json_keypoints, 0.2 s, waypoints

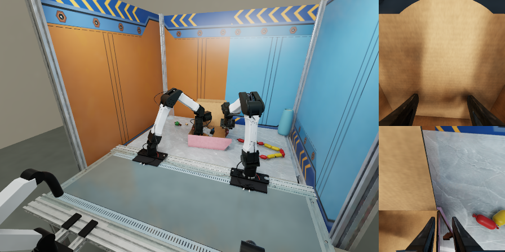R 398 -111 99, 63 10 -77, 15 -99 0, 28. L 291 74 16, 2 -3 -100, -99 -16 -1, 80. Camera -828 -270 634, 86 33 -39, 36 -93 0
{"right": {"points": [322.0, -122.7, 191.0, 394.3, -87.2, 98.7, 401.4, -135.0, 98.6]}, "left": {"points": [288.0, 78.0, 136.3, 241.2, 65.9, 15.6, 339.8, 82.0, 17.1]}}

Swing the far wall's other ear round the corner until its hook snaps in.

{"right": {"points": [319.9, -117.8, 190.2, 392.3, -84.0, 97.9, 398.9, -128.7, 97.8]}, "left": {"points": [285.0, 75.0, 106.8, 235.9, 65.8, -13.2, 334.8, 82.0, -13.1]}}
